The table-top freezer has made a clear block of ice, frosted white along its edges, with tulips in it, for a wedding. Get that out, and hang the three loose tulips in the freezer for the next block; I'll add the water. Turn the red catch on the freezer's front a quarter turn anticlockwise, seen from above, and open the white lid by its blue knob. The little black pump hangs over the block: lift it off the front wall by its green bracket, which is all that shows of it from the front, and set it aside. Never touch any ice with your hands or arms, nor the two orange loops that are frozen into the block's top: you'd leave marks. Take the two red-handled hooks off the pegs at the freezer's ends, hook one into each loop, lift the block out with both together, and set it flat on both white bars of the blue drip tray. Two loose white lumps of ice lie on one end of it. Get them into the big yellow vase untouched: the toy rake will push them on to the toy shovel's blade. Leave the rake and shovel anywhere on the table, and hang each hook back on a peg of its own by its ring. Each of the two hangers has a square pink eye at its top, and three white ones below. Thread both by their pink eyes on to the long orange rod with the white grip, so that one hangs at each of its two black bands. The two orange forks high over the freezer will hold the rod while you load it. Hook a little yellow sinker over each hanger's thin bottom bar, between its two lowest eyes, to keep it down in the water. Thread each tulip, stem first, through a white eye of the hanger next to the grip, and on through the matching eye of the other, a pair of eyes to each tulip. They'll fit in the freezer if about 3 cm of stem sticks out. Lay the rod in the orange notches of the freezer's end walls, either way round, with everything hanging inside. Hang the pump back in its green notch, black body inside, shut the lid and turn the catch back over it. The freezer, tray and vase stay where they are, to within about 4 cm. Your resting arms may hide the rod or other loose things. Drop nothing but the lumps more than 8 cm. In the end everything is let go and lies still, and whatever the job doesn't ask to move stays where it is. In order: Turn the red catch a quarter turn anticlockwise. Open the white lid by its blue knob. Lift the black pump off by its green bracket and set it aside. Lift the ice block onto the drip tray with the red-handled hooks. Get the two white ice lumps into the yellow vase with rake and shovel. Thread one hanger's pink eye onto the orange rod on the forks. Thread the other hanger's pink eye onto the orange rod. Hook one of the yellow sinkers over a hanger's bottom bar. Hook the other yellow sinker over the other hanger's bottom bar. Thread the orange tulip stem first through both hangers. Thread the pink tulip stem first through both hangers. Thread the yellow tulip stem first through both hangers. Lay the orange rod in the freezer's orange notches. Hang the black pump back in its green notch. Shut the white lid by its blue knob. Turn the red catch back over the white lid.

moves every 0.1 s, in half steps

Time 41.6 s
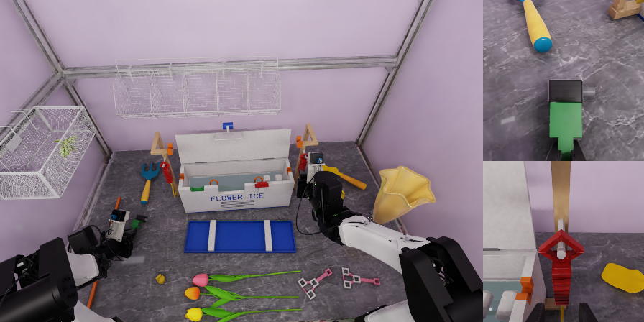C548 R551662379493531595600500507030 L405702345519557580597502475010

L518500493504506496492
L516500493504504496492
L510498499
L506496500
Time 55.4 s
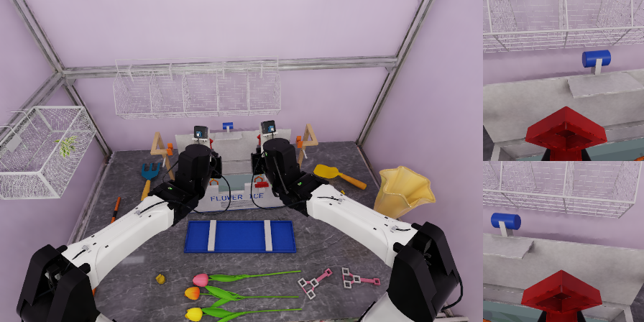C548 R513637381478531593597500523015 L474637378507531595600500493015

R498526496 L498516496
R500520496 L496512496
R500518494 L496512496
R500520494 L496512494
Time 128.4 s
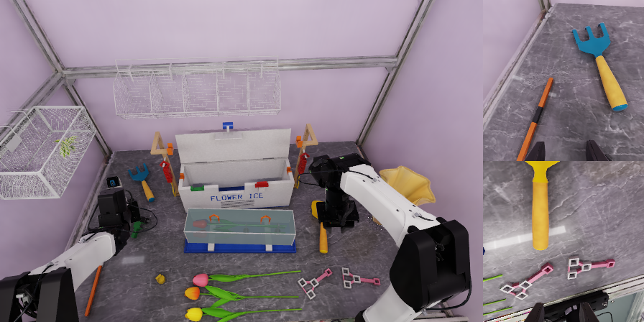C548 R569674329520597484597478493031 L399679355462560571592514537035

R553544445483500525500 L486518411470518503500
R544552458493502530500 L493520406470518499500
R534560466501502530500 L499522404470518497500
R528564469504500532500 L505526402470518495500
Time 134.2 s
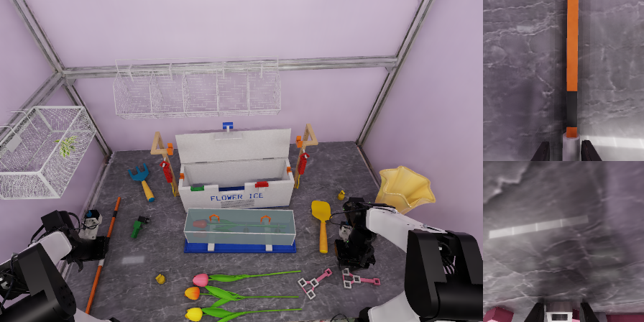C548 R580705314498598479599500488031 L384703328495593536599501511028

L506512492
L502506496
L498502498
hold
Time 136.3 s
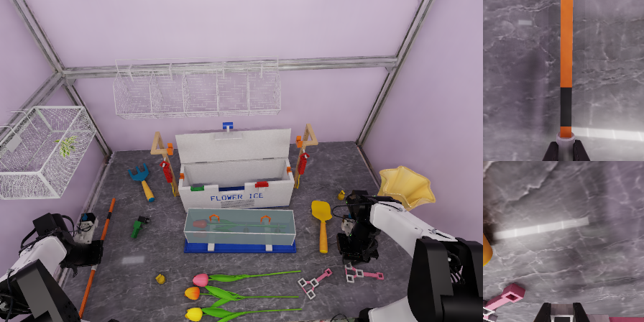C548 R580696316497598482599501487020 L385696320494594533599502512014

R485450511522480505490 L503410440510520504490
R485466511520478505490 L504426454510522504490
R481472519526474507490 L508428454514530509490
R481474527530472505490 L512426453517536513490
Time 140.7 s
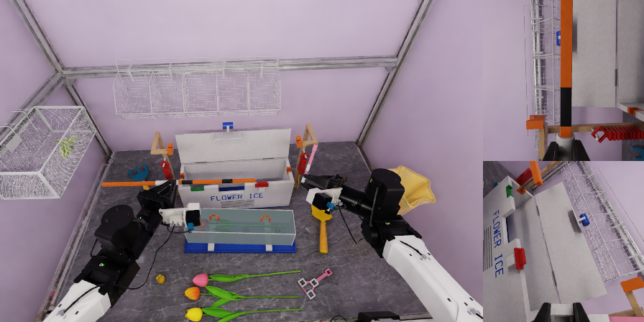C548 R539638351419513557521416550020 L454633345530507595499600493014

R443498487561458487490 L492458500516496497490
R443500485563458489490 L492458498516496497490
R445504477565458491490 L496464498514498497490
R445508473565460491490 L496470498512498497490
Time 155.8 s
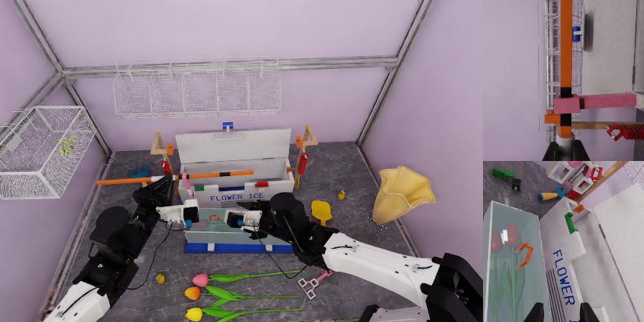C548 R496659340428540556522436574032 L453628345528499596500600501014

R560528457454534498500
R564536453452534496500
R571540449454536494500
R577542448454536494500
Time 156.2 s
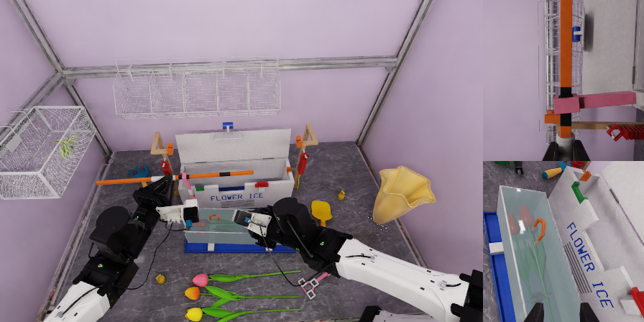C548 R504662334437554556534454582032 L453628345528499596500600501014

R581546444456538492500
R585552440456538490500
R587560434457538488500
R590562430457538488500
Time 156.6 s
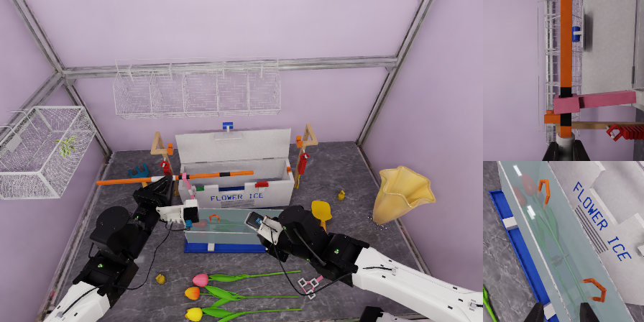C548 R514666326448566554547470583032 L453628345528499596500600501014

R571550445466528490500
R569550445468528490500
R571552441468528490500
R563546447472522491500
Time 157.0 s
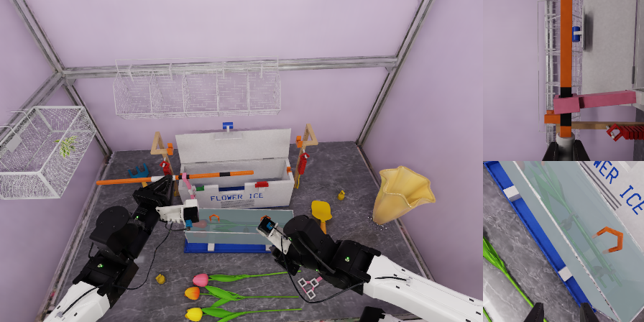C548 R523672319457576549558481580032 L453628345528499596500600501014

R567544443473524489500
R567546439469524488500
R563546443473522489500
R569548437471524489500
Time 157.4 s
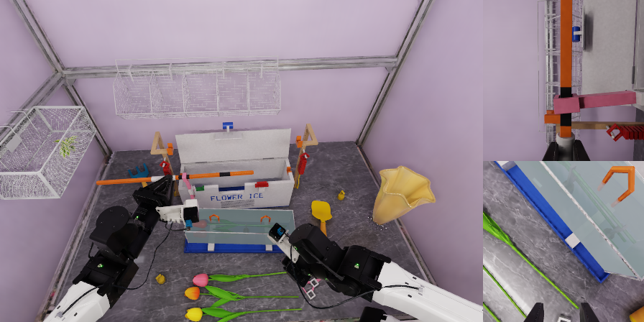C548 R530676312465584542566490575032 L453628345528499596500600501014

R571550431469524488500
R565544439473522489500
R569544435471524487500
R571546431469524484500
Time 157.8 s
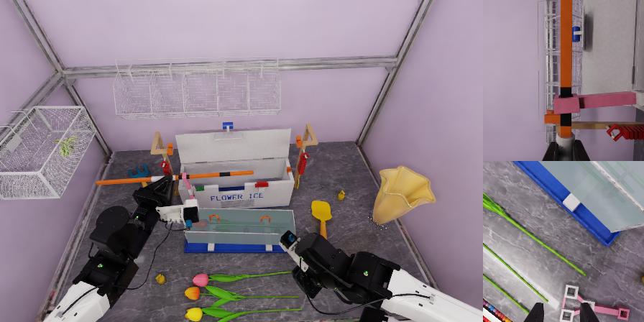C548 R538680305473590535575497567032 L453628345528499596500600501014

R565544435473522487500
R565542437475520487500
R559536443477518487500
R557534449479518487500
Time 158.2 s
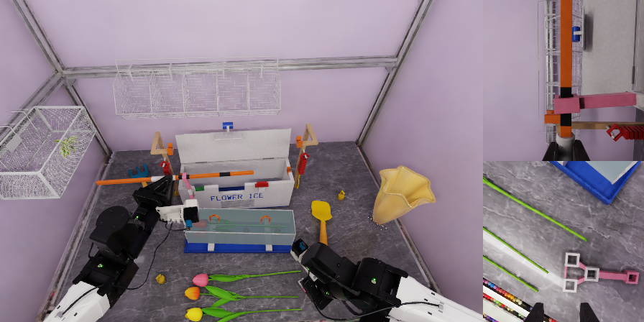C548 R545684298480594527581500558032 L453628345528499596500600501014

R550530454481514487500
R542528460485510489500
R532530470488506491500
R525532477492502492500
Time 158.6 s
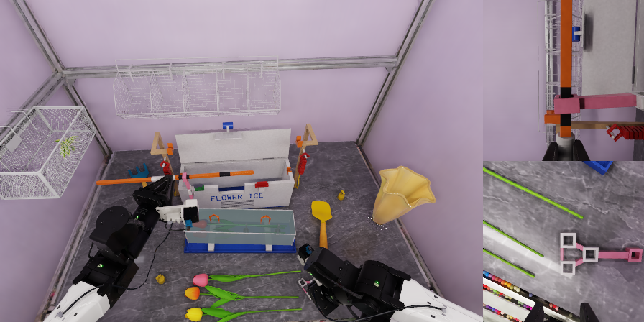C548 R549686294485596523585501553032 L453628345528499596500600501014

R521534483494500494500
R517532487494500494500
R512530491
R508528494
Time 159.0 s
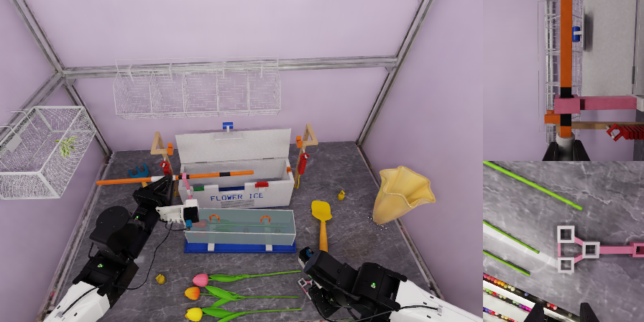C548 R550689293487597521585501552032 L453628345528499596500600501014

R508522494
R508518494
R508514494
R510514495
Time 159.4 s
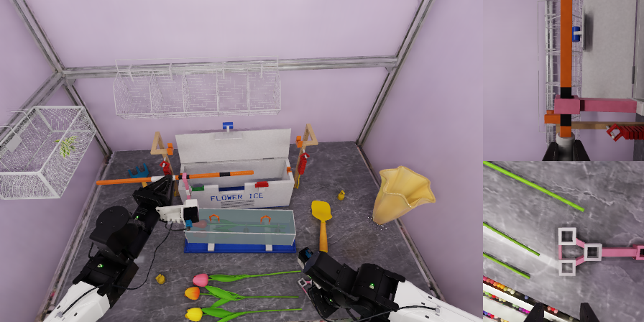C548 R550690293486597521585501552032 L453628345528499596500600501014

R510514493
R510514493
R510510495
R506504496
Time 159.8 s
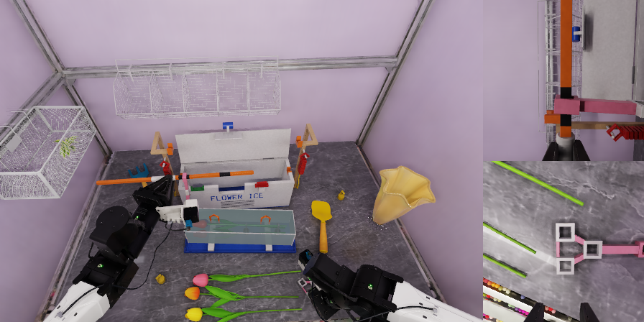C548 R551692292487597520585500552032 L453628345528499596500600501014

R504502498
hold
hold
hold
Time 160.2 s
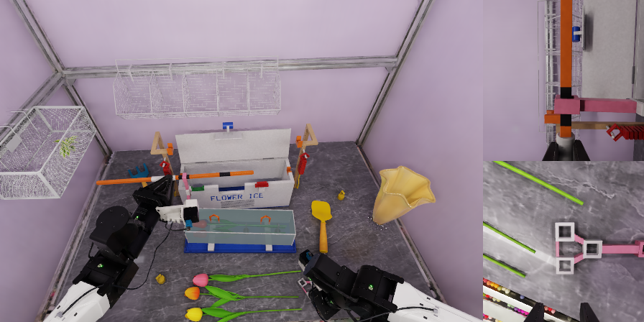C548 R551692292487597520585500552032 L453628345528499596500600501014

hold
hold
hold
hold
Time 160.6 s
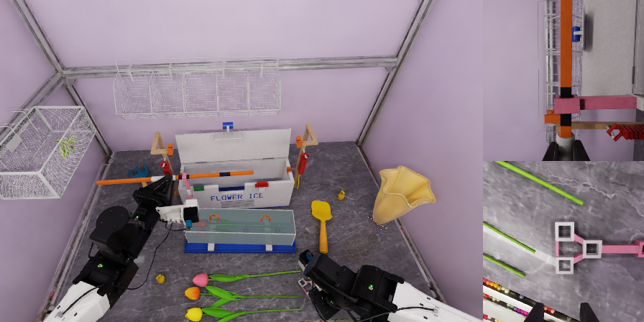C548 R551692292487597520585500552032 L453628345528499596500600501014

hold
hold
hold
hold
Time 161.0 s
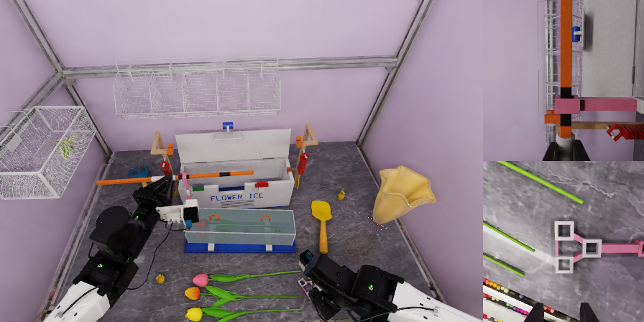C548 R551692292488597520585500552032 L453628345528499596500600501014

hold
hold
hold
hold
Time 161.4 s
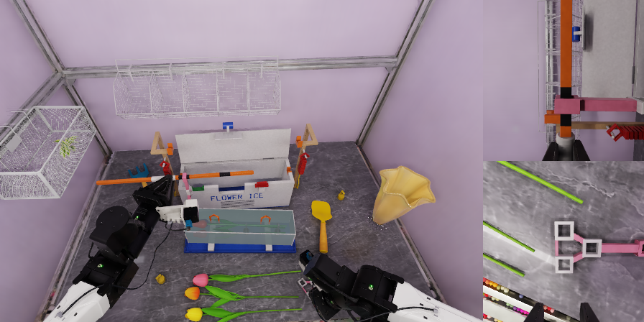C548 R551692292488597520585500552032 L453628345528499596500600501014

hold
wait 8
R498508502
R498514504
R496530508
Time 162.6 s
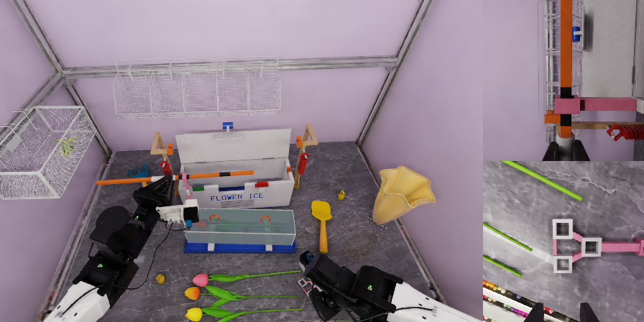C548 R552694292489597519585500552032 L453628345528499596500600501014

R491534512
R487530513
R483524513504498504500
R481520515504498506500
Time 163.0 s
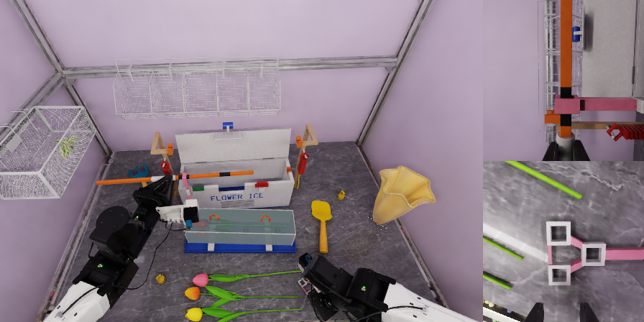C548 R552699293489597519586499552032 L453628345528499596500600501014

R483518513504498506500
R485516511
R485514511
R487514511
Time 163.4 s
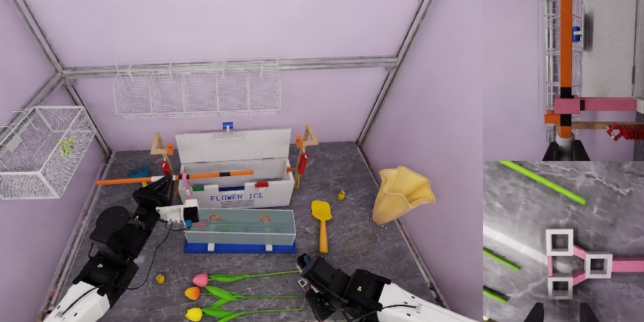C548 R552702293488597520586500552032 L453628345528499596500600501014

R488510509
R488508507
R488508507
R490506505
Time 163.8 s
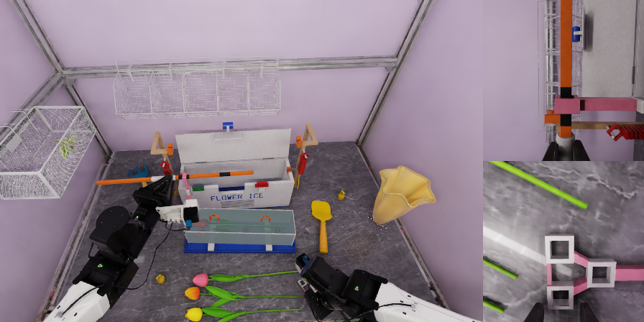C548 R551704294488597520586500552032 L453628345528499596500600501014

R492504506
R492502506
R492500504
R494500504
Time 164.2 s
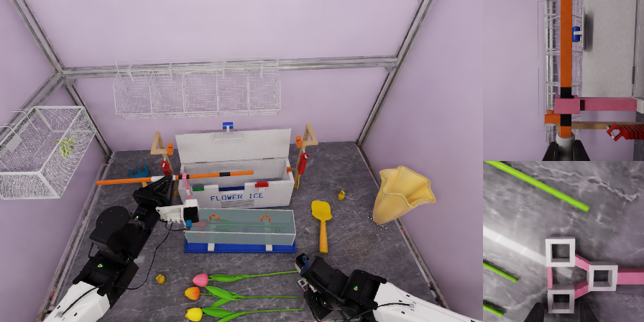C548 R551704294487597520585500552032 L453628345528499596500600501014

R494500502
R494500502
R496500502
hold
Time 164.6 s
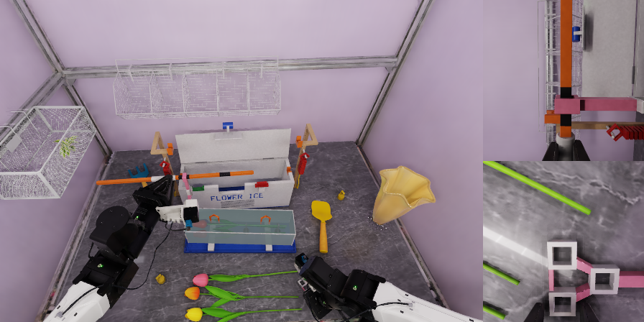C548 R550704295487597521585501552032 L453628345528499596500600501014

hold
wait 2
L502498498500504500490
L506496496500508500490
L513490489500518500490
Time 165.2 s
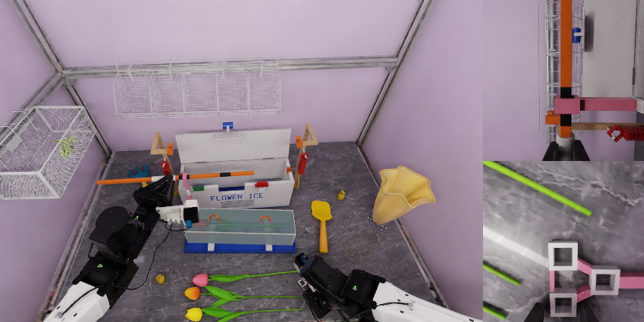C548 R550704295486597521585501552032 L454627345530499595500600501014

L523488481500530500490
L525486473500538500490
L530486467498544500490
L536490460496550502490
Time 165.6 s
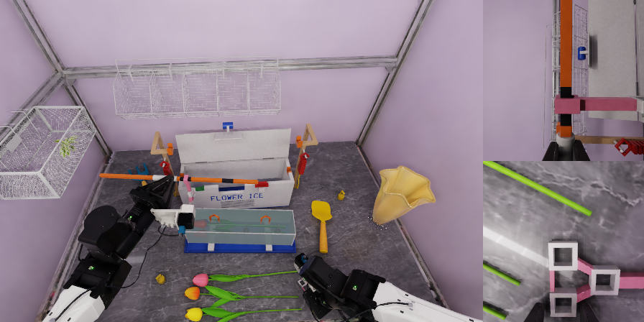C548 R550704295486597521585501552032 L456624341544497590501600503014

L538492454496552502490
L537494448494554502490
L535498444494554502490
L533500438492554502490
